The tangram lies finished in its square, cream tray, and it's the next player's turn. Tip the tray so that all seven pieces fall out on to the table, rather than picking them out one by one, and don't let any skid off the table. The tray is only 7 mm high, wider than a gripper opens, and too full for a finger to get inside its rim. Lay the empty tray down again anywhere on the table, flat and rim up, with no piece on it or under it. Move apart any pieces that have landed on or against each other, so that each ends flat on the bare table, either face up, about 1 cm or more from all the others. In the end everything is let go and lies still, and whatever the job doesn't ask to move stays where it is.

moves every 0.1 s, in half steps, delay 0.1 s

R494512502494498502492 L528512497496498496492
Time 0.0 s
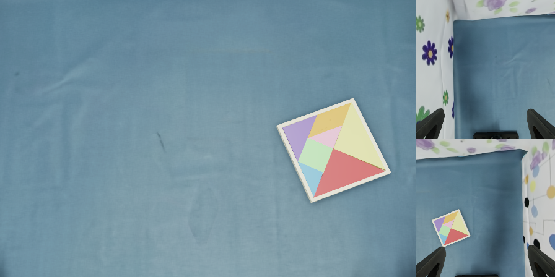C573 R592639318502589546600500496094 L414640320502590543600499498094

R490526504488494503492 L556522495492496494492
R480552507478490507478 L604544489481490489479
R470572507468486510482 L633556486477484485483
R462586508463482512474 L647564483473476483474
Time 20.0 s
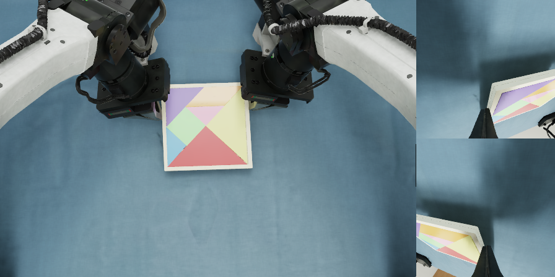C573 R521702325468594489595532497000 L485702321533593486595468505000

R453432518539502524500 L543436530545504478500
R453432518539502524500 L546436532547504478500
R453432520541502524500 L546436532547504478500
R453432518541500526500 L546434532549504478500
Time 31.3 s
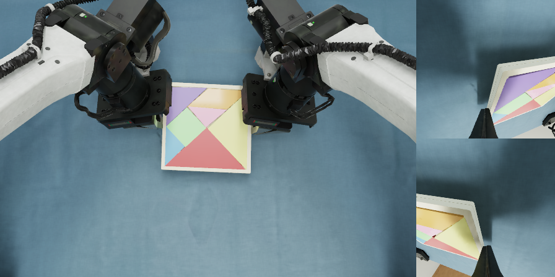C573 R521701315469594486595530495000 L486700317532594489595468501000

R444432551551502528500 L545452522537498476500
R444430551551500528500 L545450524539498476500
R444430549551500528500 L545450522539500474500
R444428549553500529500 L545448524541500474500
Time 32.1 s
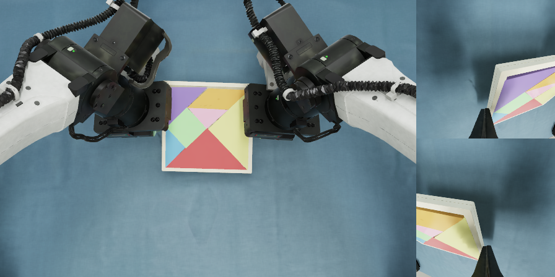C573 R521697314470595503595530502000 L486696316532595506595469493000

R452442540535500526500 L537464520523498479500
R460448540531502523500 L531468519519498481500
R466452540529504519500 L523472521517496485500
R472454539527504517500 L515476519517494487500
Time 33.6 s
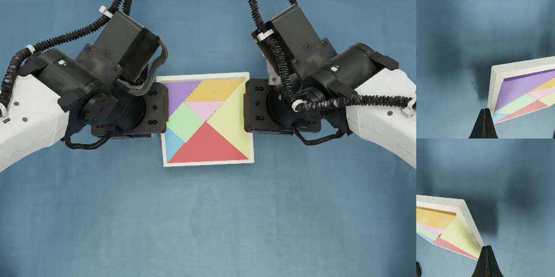C573 R521692316468594515595532504000 L485694316532594515595469494000

R479490513506498510500 L520490507504504490500
R479490511506498510500 L518490505502504490500
R478490509504496510500 L518490503502504492500
R478490509504496510500 L518492501502504492500
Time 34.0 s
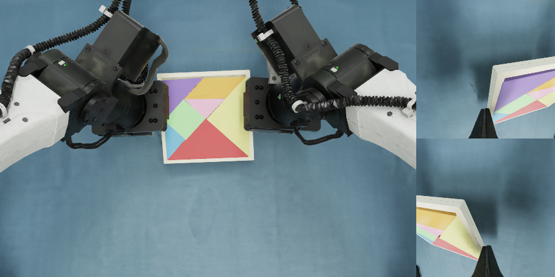C573 R521693317469594516595531504000 L485694318532593517595469494000

R478490507504496510500 L518492501502504492500
R478490507504496510500 L518490501500504490500
R478490507502496510500 L518490501500504490500
R478490507502496510500 L518492501500504490500
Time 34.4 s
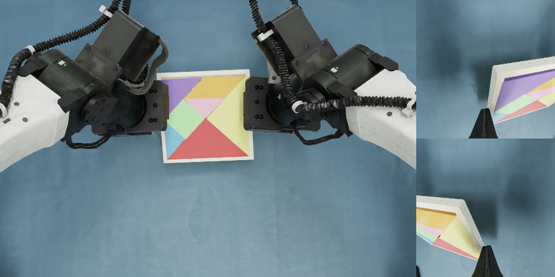C573 R521693318469593517595531504000 L485694318532593517595469494000

R478490507502496510500 L518492501500504490500
R478490507502496510500 L518492501500504490500
R478490507502496510500 L518492501500504490500
R478490507502496510500 L518490501500504490500
R466478508511494515500 L530480501507506486500
R454466508519492521500 L544468502515508479500
R453452516537494522500 L545454510533508478500
R453438524551496520500 L545444518547506480500
R455434524555496519500 L545442514551506482500
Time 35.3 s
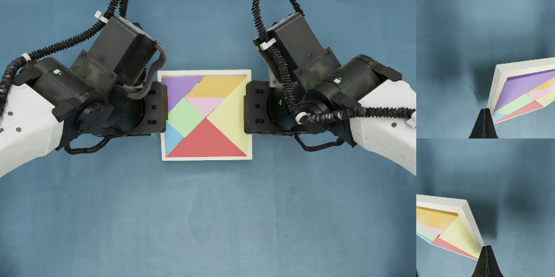C573 R520692317468592521595532505000 L485693318533592522594468493000

R455434526555496519500 L543444512549506482500
R457438524553496517500 L542448508545506484500
R457440520551496518500 L540452506545506484500
R459440520551494518500 L538452506543506484500
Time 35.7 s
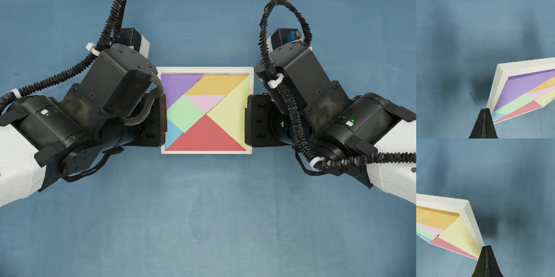C573 R520688317468585542595529513000 L485687318533584544594470485000

R459438518551494518500 L536454506543506486500
R461434520551494518500 L536452508543506486500
R461434518551494516500 L534454508543508488500
R463434518551494516500 L532454506545508488500
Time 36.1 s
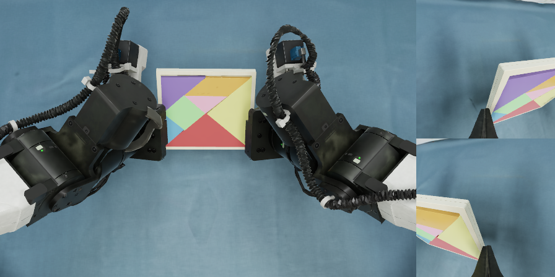C573 R521686316468576557595527517000 L485685317534574558594472481000

R463436516553492513500 L530452507546508490500
R465436514553492513500 L530452505548508490500
R467434514553492513500 L530452507548508492500
R467434512553492513500 L528454505548508492500
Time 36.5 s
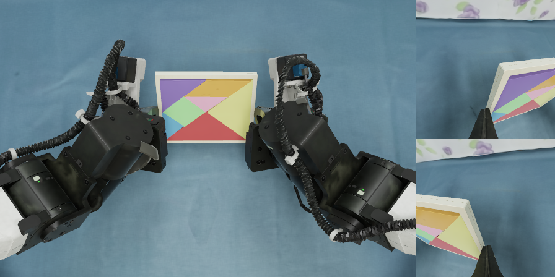C573 R521683316468564570595523522000 L485682317534562571594476475000

R466436510553492511500 L526454505546508492500
R466438508551492512500 L526458503544508492500
R468440508547492512500 L526460503542508492500
R470444505545492512500 L526462501540508492500
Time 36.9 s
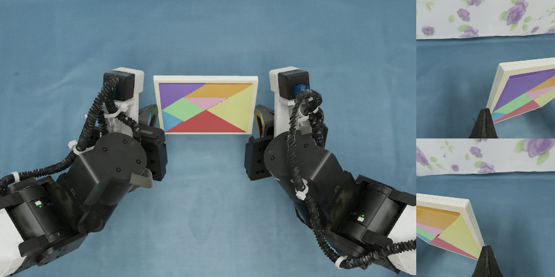C573 R521681316468549581595518526000 L485680317535547581594481471000

R470446503543490510500 L526464499538508494500
R470454499538490508500 L526472499534508496500
R470462497534490506500 L526478499530508499500
R468474496530488503500 L526486497528510501500
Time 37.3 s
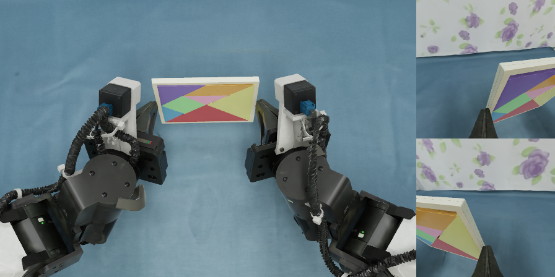C573 R521677317468532589595516528000 L485677317535531588594484469000

R468482496528488501500 L524492493526510501500
R470486493526486499500 L526494491524512503500
R470488491524486499500 L526494491522512503500
R470488491524486499500 L526494493522512505500
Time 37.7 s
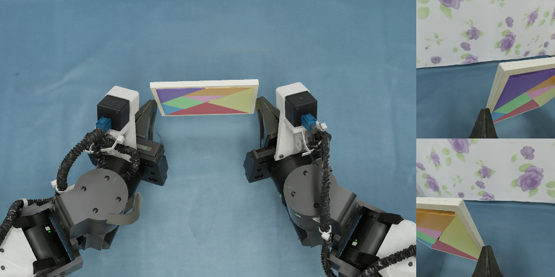C573 R521675318469520593595513529000 L485675317535520592594487467000

R469492489522486497500 L524498493520510505500
R469496489520486495500 L524500491520512507500
R469498487520486493500 L523500489518512507500
R469502487520484491500 L523502489518512507500
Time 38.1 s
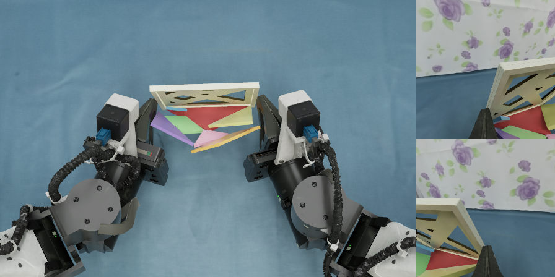C573 R521674318469509595595511530000 L485674318535510593594489466000

R469508487517484489500 L525508489516512509500
R473514487513486487500 L524514491515510511500
R475518489511488485500 L520516491513510513500
R477530489505488482500 L518526493507508518500
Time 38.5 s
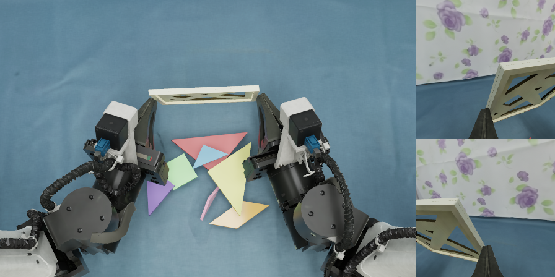C573 R521672318469500595595510530000 L485673317534501594594491466000

R478542491499490476500 L514538493501508522500
R480544491495490476500 L516540493497508522500
R480544491495490476500 L516540493495508520500
R480544493493490476500 L516540495495508520500
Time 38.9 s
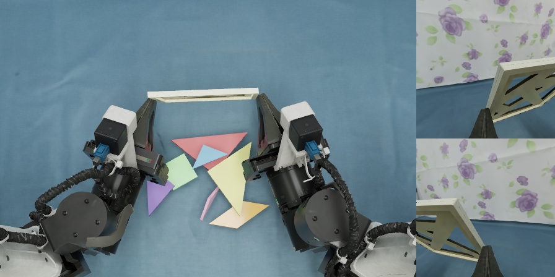C573 R521672317469496595595510531000 L485673317534497594594492466000

R480548493493490474500 L516542495493508522500
R480548493491490474500 L516542495493506522500
R480548493491490474500 L516542495493506522500
R480546493491490476500 L516542495493506520500
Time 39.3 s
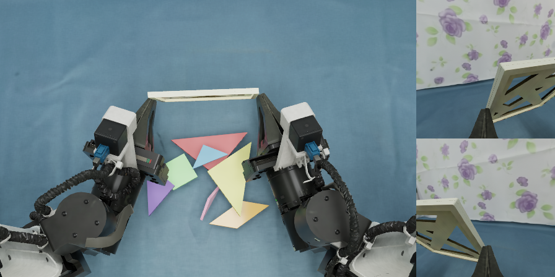C573 R521672317469496595595509531000 L485673317534497594594493466000

R482540493491490478500 L516534495493508518500
R482534493493490482500 L516530495495508516500
R482530493493490484500 L516528495495508514500
R482530493493490484500 L516528495495508514500
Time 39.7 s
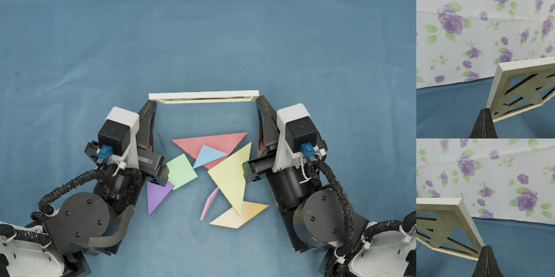C573 R521674317469498595595506531000 L485674317534498594594495466000

R482524493493490488500 L514526495495508514500
R482520495496490490500 L514524493495508512500
R482520495496490490500 L514524493495508512500
R482518495496490490500 L514522495495508512500
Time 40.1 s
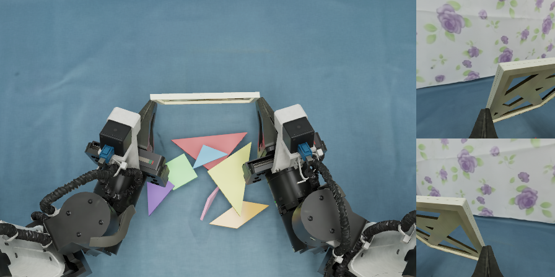C573 R520675317469499595595504531000 L485675317534499594594496466000

R482516495496490492500 L514522495495508512500
R482516495496490492500 L514522495494508510500
R482514493496490492500 L514522493494508510500
R482514493496490492500 L514520493494508510500
R482514495496490492500 L514520495494508510500
R482514495496490494500 L514520495496508510500
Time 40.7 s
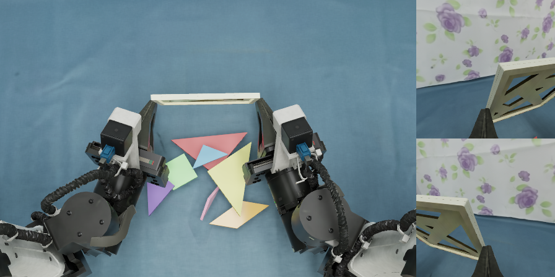C573 R520676317469500595595503531000 L485675317534499594594496466000

R482512495498490494500 L514518495496508510500
R482510495498490494500 L514518495496508510500
R482510495498490494500 L514518495496508508500
R482508495498490496500 L514518495496508508500
